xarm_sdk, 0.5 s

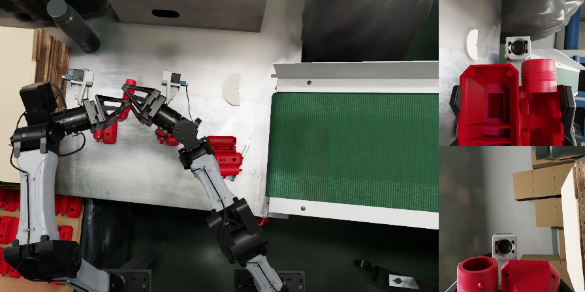R 520 147 251, 52 83 20, -5 26 -96, 70. L 483 155 255, 35 -87 -35, 3 -37 93, 71. Camera 286 -92 1083, 12 1 -99, 0 -100 -1
right.set_servo_cartesian([520.1, 146.8, 250.9, -78.5, 10.2, -29.8])
right.set_gripper_position(629)
left.set_servo_cartesian([483.3, 154.5, 254.9, 110.8, -5.9, 19.6])
left.set_gripper_position(634)

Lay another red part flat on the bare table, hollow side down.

right.set_servo_cartesian([519.0, 146.9, 252.9, -78.2, 9.7, -29.8])
right.set_gripper_position(546)
left.set_servo_cartesian([482.6, 156.8, 255.4, 110.8, -5.9, 19.6])
left.set_gripper_position(847)
